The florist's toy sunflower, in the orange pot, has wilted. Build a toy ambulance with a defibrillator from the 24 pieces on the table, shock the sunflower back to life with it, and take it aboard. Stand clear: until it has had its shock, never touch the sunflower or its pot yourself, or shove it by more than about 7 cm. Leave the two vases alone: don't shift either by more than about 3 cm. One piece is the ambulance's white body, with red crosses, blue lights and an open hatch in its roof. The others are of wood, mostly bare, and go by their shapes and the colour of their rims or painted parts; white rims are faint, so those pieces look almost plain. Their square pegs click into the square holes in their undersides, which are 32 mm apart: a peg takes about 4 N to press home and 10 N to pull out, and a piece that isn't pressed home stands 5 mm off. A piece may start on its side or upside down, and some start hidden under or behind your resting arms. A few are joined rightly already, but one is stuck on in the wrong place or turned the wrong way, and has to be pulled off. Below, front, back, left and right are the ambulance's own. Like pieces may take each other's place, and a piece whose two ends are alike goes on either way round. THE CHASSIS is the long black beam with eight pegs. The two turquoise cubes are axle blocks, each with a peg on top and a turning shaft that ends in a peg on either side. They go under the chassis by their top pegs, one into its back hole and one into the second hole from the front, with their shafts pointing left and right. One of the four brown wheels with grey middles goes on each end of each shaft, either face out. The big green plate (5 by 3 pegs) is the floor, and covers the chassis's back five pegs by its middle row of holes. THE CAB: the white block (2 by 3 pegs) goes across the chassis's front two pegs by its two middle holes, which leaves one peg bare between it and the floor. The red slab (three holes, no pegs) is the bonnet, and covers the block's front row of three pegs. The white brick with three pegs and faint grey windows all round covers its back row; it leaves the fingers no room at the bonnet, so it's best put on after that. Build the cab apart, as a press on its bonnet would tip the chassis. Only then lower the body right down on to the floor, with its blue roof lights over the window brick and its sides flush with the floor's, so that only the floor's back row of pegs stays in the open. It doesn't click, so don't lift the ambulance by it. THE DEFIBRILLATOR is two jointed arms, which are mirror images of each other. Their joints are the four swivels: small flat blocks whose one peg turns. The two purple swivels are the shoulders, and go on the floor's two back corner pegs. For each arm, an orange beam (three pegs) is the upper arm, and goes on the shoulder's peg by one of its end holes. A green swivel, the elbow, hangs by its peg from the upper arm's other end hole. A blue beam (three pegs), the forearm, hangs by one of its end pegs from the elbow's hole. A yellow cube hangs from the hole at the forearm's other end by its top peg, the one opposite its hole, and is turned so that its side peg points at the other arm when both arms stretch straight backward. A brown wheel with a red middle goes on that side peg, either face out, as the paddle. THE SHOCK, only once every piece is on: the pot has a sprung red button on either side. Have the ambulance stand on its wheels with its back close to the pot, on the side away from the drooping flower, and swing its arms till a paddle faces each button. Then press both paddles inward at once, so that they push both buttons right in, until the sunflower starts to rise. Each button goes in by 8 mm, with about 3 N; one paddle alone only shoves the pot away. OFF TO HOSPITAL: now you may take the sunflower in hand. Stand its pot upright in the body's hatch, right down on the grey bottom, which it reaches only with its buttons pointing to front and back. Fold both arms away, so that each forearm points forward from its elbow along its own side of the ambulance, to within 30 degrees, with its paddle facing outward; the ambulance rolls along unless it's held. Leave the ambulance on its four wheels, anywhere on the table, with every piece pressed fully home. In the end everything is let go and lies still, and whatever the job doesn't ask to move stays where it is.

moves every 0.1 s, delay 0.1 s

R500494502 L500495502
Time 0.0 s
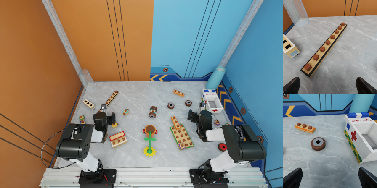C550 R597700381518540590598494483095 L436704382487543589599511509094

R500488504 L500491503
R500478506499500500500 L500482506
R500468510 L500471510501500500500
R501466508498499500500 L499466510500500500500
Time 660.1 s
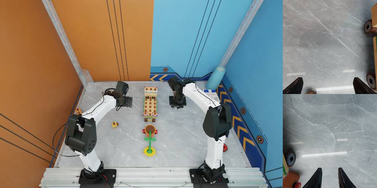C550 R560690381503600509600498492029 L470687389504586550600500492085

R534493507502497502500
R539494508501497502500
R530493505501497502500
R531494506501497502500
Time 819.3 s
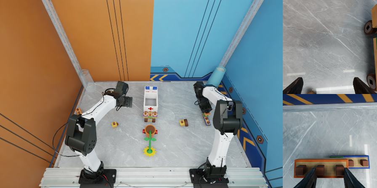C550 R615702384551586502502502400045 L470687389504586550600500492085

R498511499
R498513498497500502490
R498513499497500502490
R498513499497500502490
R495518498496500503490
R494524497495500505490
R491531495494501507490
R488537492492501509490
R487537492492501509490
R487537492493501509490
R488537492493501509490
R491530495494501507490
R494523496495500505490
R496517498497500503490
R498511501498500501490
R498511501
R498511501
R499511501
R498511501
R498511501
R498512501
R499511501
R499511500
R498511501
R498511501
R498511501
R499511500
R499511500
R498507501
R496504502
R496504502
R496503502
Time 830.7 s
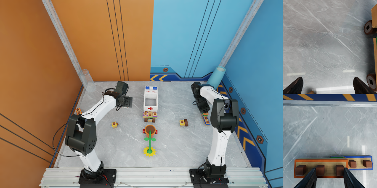C550 R614705385550587500504498400045 L470687389504586550600500492085

R486532485497500515490
R486532485497500514490
R484533484497500512490
R484534483497500509490
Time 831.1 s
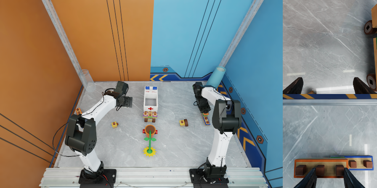C550 R614705385549587504505502400045 L470687389504586550600500492085

R484534484495500507490
R486535485493501506490
R487535487490502508490
R487534488489502511490
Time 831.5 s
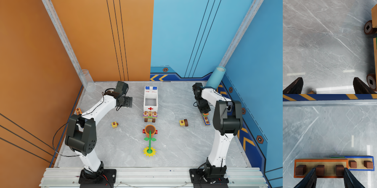C550 R614705385551586506505504400045 L470687389504586550600500492085

R491526491492502509490
R495517493496502506490
R498509496499502504490
R501501499501502501490
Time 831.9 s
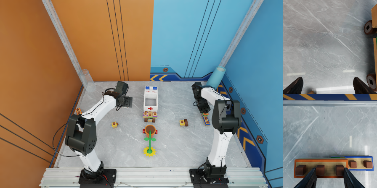C550 R614705385551586504505501400045 L470687389504586550600500492085

R501502499
R500502499
R500502499
R500502499
R500502499
R500502499
R500502499
R500502499
R499502499
R499503499
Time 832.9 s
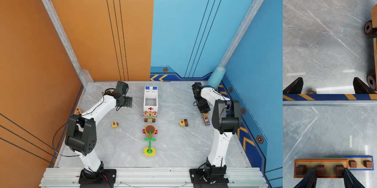C550 R614705385551586504505501400045 L470687389504586550600500492085

R498502499500500502517
R498502499500500502517
R498502499500500502516
R499503494
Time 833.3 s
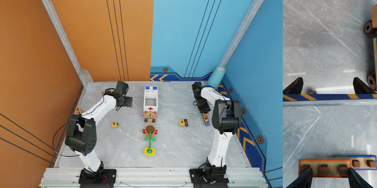C550 R613705386550586506504504400060 L470687389504586550600500492085

R499503494497499501500
R499503494
R497496495498499500500
R495490495498499499500
R493482495499500498500
R492474495
R493469498500500495500
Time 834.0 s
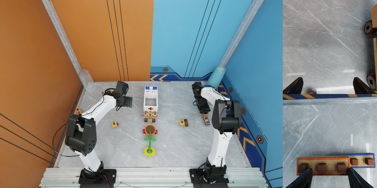C550 R612704385548587503503502400060 L470687389504586550600500492085

R496467502502499494500
R500473500502499494500
R504478499502499494500
R505480500502499494500
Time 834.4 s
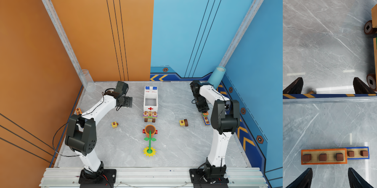C550 R609701385548588503503502400060 L470687389504586550600500492085

R505480501503499494500
R505480502503499494500
R505480503503498494500
R505480503503498494500
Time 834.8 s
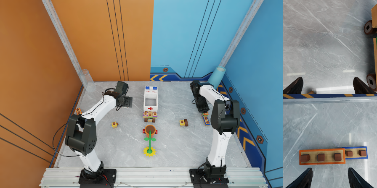C550 R609701384548588502502501400060 L470687389504586550600500492085

R505480503503498494500
R505480503503498494500
R505480503503498494500
R505480504503498494500
R505480504503498494500
R506481504503498494500
R506483502503498494500
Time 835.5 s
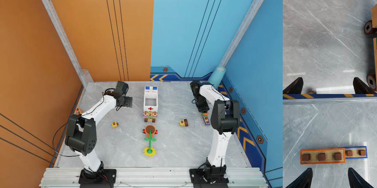C550 R609700385548588502502501400060 L470687389504586550600500492085

R506483502503498494500
R506484502503498494500
R506484502503498494500
R506484502503498494500
R506485502503498494500
R506485502503498494500
R506485502502498494500
R506485502502498494500
R506485502502498494500
R506485502502498494500
R506485502502498494500
R505486502502499495500
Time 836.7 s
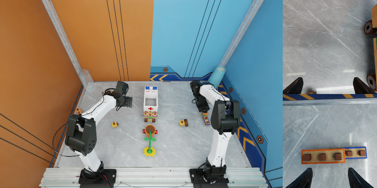C550 R610699385550587503502502400061 L470687389504586550600500492085

R504489502502499496500
R502493501501499497500
R501497500
hold
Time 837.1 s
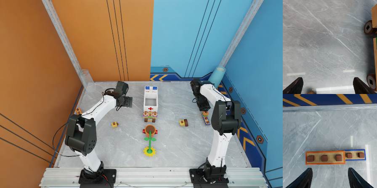C550 R610696385553585504503503400061 L470687389504586550600500492085

hold
hold
hold
R502500495500499504465
R503501489499499509465
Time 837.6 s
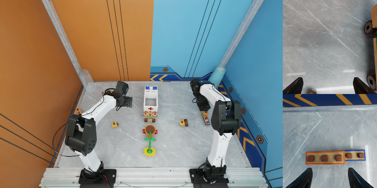C550 R610696385553585505504503400045 L470687389504586550600500492085

R504503479498499517480
R504506474498500523500
R504510470497499528500
R500512471497498531500
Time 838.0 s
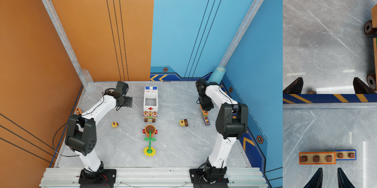C550 R614694377540591503503502400026 L470687389504586550600500492085

R496514472497497532500
R493515475498496531500
R490514481498496525500
R488516486498496520500
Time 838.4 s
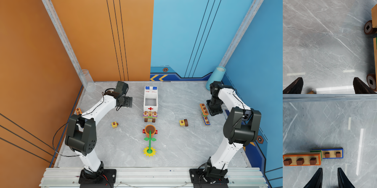C550 R617695368517599501502501400026 L470687389504586550600500492085

R489518491499497516500
R489520492499498514500
R492518495500499512500
R495515498501500510500
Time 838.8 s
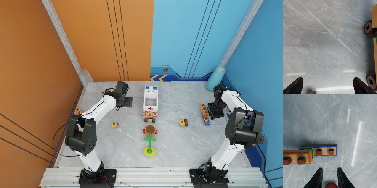C550 R615699365507600499505498400026 L470687389504586550600500492085

R495512500502500508500
R495514501502500507500
R495515501501500506500
R496515502501500506500
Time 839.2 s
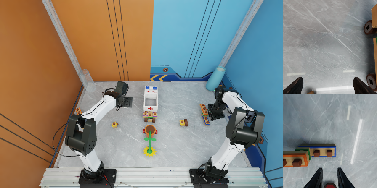C550 R615700365505600499506499400026 L470687389504586550600500492085

R496513502501501505500
R496512502501501505500
R496512501501501505500
R496511501501501506500
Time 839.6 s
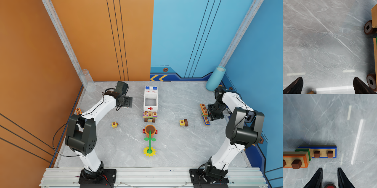C550 R615701365505600500506500400026 L470687389504586550600500492085

R496510501500501506500
R496510501500501505500
R495509501500501505500
R495509501500501505500
R496509501500501505500
R496509500500501505500
R496509501500501505500
R495509501500501505500
R495509501500501505500
R496509501500501505500
R496509501500501505500
R496509501500501505500
R495509501500501505500
R496509501500501505500
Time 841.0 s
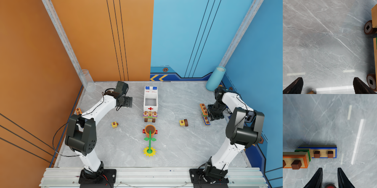C550 R615701365504600500506500400026 L470687389504586550600500492085

R496509500500501505500
R497509500500501504500
R497509500500501504500
R497509500499501504500
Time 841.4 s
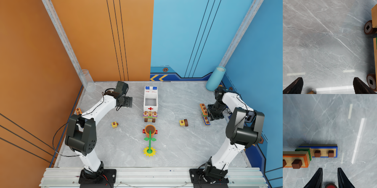C550 R615702365503600501506501400026 L470687389504586550600500492085

R497509500499501504500
R497508499499501503500
R497508499499501503500
R498516499499501503500
R498522499500502504500
R498522499500502504500
R498522500500502503500
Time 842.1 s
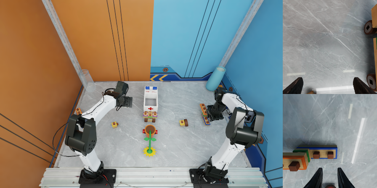C550 R614704365503600501506500400026 L470687389504586550600500492085

R499521502500502503500
R498522501500502503500
R498522500499501503500
R498520500499501504500
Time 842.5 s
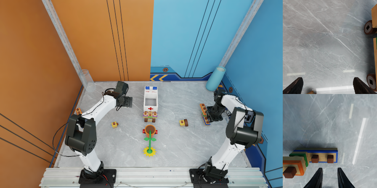C550 R615707365503600502506502400026 L470687389504586550600500492085

R498520500498502504500
R498521500498502504500
R497523499498502504500
R497521498498501504500
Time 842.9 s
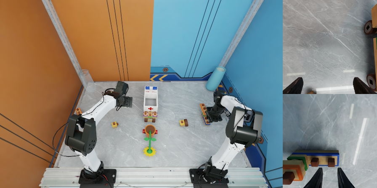C550 R615709365503600502505502400026 L470687389504586550600500492085

R497517498498501504500
R497514499499501503500
R497513499499502503500
R497513498498502504500
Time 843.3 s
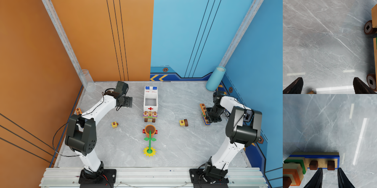C550 R615710365503600502505502400026 L470687389504586550600500492085

R497512498498501504500
R497512498498501504500
R497512498498501504500
R497512498498502504500
R497512498498502504500
R497511498498501503500
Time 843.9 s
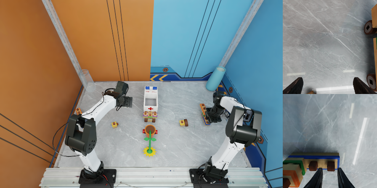C550 R615711365502600502505502400026 L470687389504586550600500492085

R497509499
R498509499
R498509499
R498509499
R498508499
R498508499
R498507499
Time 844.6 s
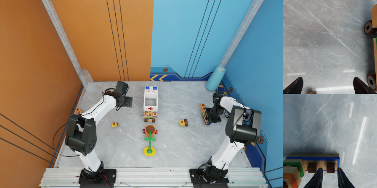C550 R615712365501600501505501400026 L470687389504586550600500492085

R498506499
R498505499
R498505498
R498505498
R498505498
R498505498
R498505498
R499505499
R499504499
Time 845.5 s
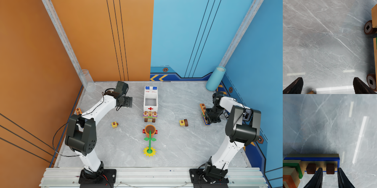C550 R614713365500600501505501400026 L470687389504586550600500492085

R500502500
hold
hold
hold
R500501500500501500474
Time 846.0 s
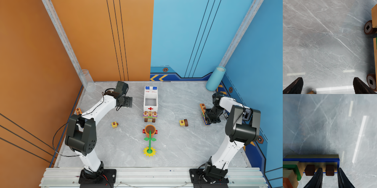C550 R614713365500600500505500400026 L470687389504586550600500492085

R500501500500501500474
R500501500500501500488
R500500500500501500488
R500500500500501500488
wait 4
R500492500
R500484500
R500469500
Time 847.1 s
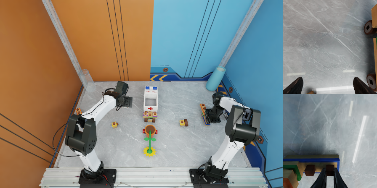C550 R614713365500600500505500400013 L470687389504586550600500492085

R500455501
R498441502502496499490
R495432499501491499490
R487442495500478498490
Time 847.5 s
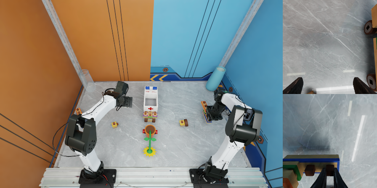C550 R614702366500600500505500400013 L470687389504586550600500492085

R481458492498466498490
R475476489496457497490
R475484491496452496490
R478484495498451496490
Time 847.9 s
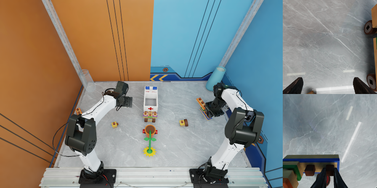C550 R608695365500600497538497408013 L470687389504586550600500492085

R480484496498450495490
R480484496498450495490
R480484496498450496490
R480484496498450496490
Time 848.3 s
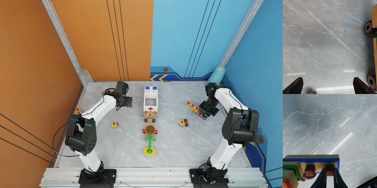C550 R601695365504600494576493436013 L470687389504586550600500492085

R481484496498450496490
R480484497498450496490
R480484497497450497490
R480484497497450497490
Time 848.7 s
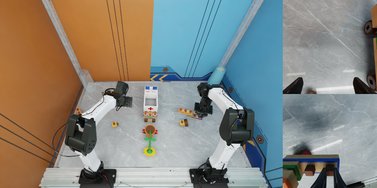C550 R594695365509599493597490478013 L470687389504586550600500492085

R481484497496450497490
R481484498496450497490
R480484498496450497490
R480484499495450497490
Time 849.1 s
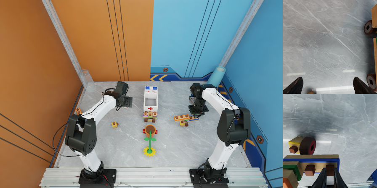C550 R587694364513599493596489525013 L470687389504586550600500492085

R480485499494450497490
R480486499494450496490
R480489498493450496490
R480491497491450495490
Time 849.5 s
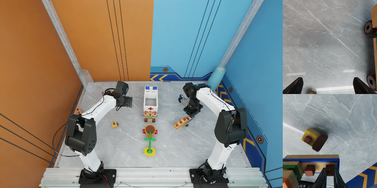C550 R580692365517598496578489562013 L470687389504586550600500492085

R481492497490450495490
R481492498490450495490
R481492496489450494490
R484500496490455495490
